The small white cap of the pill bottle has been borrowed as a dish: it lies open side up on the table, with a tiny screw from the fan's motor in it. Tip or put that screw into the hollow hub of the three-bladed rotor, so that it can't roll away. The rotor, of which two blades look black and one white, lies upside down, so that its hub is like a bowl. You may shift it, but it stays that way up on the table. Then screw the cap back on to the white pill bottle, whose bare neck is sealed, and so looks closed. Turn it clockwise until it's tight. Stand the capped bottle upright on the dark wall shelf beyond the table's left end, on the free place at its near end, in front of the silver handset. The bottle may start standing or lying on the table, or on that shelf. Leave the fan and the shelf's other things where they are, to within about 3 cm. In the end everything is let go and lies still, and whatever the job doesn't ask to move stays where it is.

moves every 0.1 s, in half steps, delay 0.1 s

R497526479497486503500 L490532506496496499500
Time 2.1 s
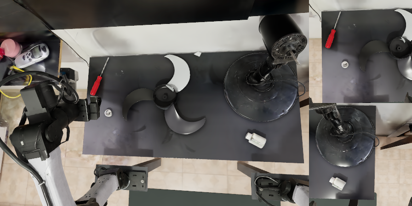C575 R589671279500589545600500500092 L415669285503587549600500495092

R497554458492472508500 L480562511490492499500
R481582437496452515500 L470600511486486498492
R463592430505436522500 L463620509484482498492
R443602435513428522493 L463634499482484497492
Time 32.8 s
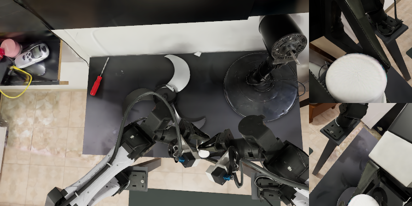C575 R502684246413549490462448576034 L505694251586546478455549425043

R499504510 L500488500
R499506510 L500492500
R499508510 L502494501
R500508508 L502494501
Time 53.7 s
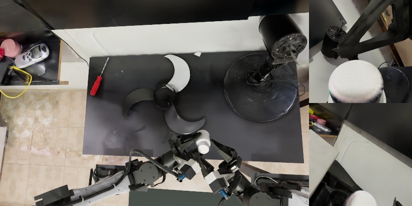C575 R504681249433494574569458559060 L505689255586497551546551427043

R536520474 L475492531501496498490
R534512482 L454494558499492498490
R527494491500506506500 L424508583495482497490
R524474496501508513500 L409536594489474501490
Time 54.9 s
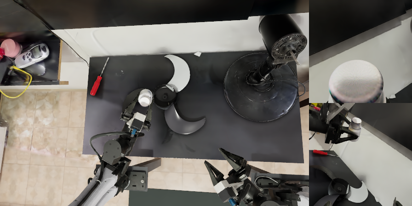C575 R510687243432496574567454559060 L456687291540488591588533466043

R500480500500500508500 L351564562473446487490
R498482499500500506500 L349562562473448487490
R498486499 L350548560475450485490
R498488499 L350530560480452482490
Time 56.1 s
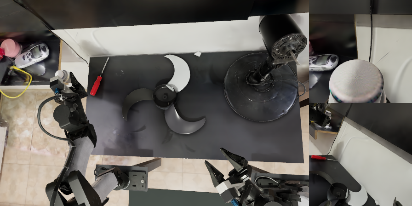C575 R510685243433493574569457558060 L377694314460509591592505540043

L349560522489474480490
L352568529491476481490
L387574536490484485490
L422572537490492489490
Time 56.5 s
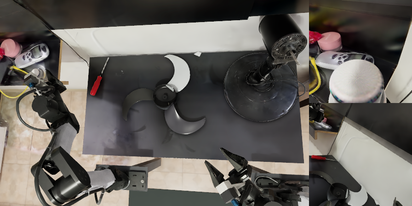C575 R510684243433493574569457558060 L351699318446515583584498555043

L460556525492498492490
L479544511493498494490
L487532503495498497490
L489532503494500498490
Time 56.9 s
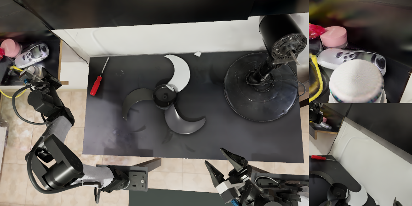C575 R510684243433493574569457558060 L345703321445517582582495556043

L489534501492500498490
L489538501491498496490
L492530500492498498490
L494518498
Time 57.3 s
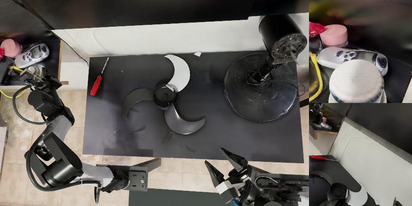C575 R510684243433493574569457558060 L344705322445518582582495557043

L497510497
L497506497
L498504499
hold
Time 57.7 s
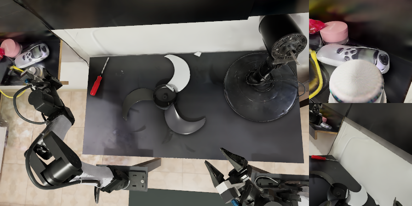C575 R510684243433493574569457558060 L344707322445519581582495557043

hold
hold
hold
L484512512
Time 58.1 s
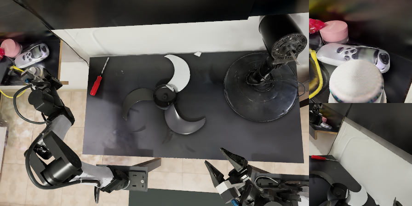C575 R510684243433493574569457558060 L344707322445520581582496557043

L471524525
L470532527
L479526523
L489512518
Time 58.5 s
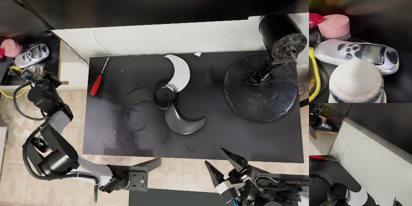C575 R510684243433493574569457558060 L340713325445522580582496558043

L494504513505502503490
L498500506505502503490
L501498504
L501496502
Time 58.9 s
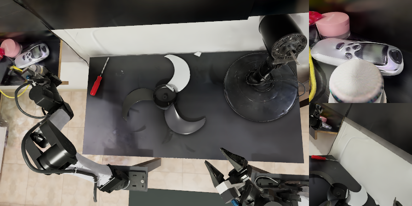C575 R510684243433493574569457558060 L338715327444521580582496557043

L501494502
L501496502
L501494502
L501496502
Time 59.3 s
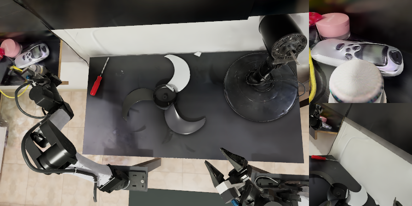C575 R510684243433493574569457558060 L338714327444520581582496557043

L504498501
hold
hold
hold
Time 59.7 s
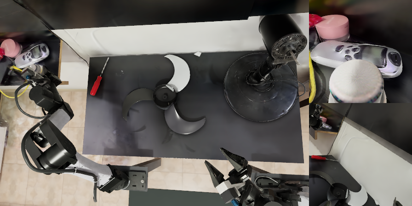C575 R510684243433493574569457558060 L338714327445519581582496557043

hold
L500510500
L501518498
L501518498
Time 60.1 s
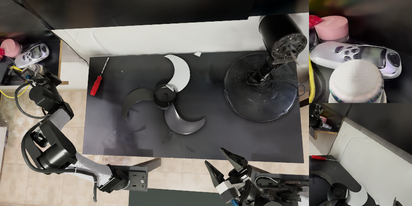C575 R510684243433493574569457558060 L338714327445518581582496557043

L503516497
L503510497499500498519
L503512497499500498519
L503510497499500498517
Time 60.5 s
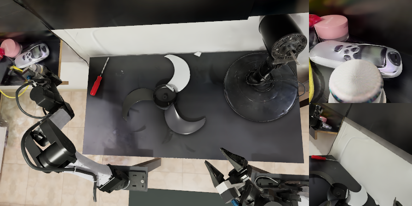C575 R510684243433493574569457558060 L338714328445518582582496557052

L501514496
L501514496
L501512496
L510500486497500497512
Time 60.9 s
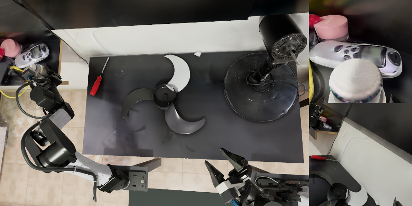C575 R510684243433493574569457558060 L338715328445518582582496556061

L516488477499500498512
L533468453499500498506
L545440433
L557422416505500503500
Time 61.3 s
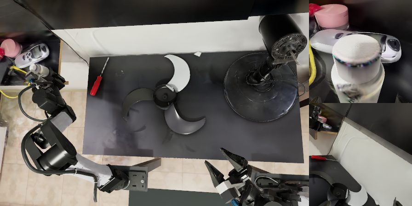C575 R510684243433493574569457558060 L342717323446523581582496557073

L564416407507500506500
L556434422505500503500
L543446439
L523466467
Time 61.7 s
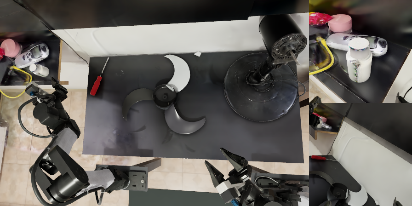C575 R510684243433493574569457558060 L351706309445520581582496557073

L513480483
L506488491
L506492493
L506490493
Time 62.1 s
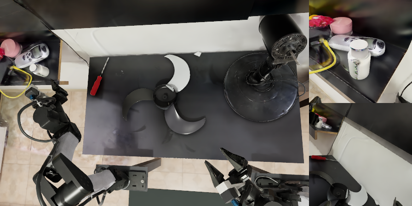C575 R510684243433493574569457558060 L353704306445520581582495557073

L505488495
L503492497
L502496499
hold
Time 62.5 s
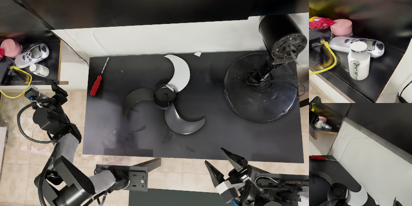C575 R510684243433493574569457558060 L353703306445519581582495557073

hold
hold
hold
hold
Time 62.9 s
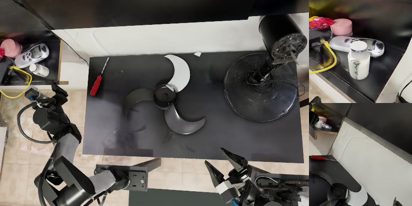C575 R510684243433493574569457558060 L353703306445519581582495557073

hold
hold
hold
hold
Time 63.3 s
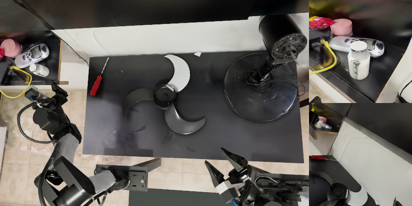C575 R510684243433493574569457558060 L353703306445519581582495557073

hold
hold
hold
hold
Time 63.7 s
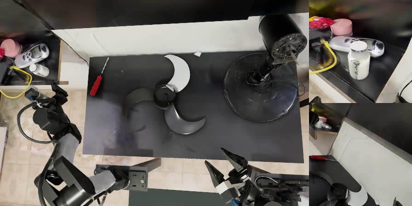C575 R510684243433493574569457558060 L353703306445519581582495557073

done
